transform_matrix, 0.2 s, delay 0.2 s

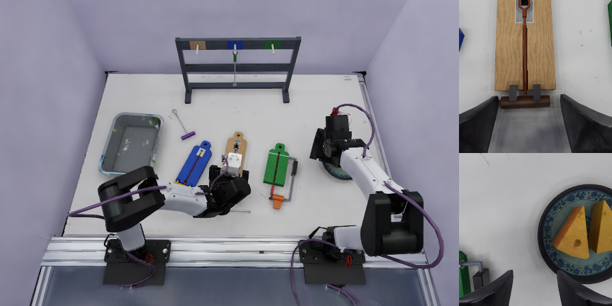R 300 -305 76, 52 -17 -84, -29 -96 1, 54. L 237 13 26, 83 -16 -53, -18 -98 1, 73. Camera -148 8 966, 46 1 -89, 0 -100 -1
right matrix: 0.806 -0.288 0.517 0.300 -0.237 -0.957 -0.165 -0.305 0.542 0.011 -0.840 0.076; gripper: 0.054
left matrix: 0.524 -0.177 0.833 0.237 -0.084 -0.984 -0.157 0.013 0.848 0.012 -0.531 0.026; gripper: 0.073

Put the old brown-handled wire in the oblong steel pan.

right matrix: 0.861 -0.293 0.415 0.313 -0.253 -0.956 -0.149 -0.244 0.441 0.023 -0.897 0.083; gripper: 0.053
left matrix: 0.529 -0.184 0.828 0.237 -0.097 -0.983 -0.156 0.015 0.843 0.002 -0.538 0.021; gripper: 0.074
